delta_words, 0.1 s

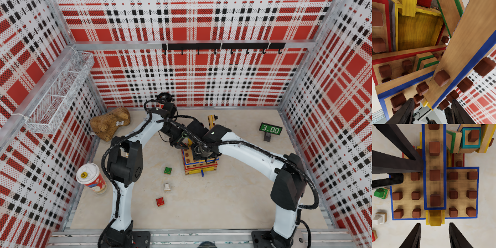R 68 733 437, -5 93 36, 99 -1 16, 36. L 17 751 504, 72 68 -13, 67 -62 41, 47. Camera 899, 0 77 64, 100 1 0

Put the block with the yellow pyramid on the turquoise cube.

R down 5 near 3 tipnear 1 ccw 1 open 1 L right 5 up 18 near 9 cw 1 tipright 3 open 1
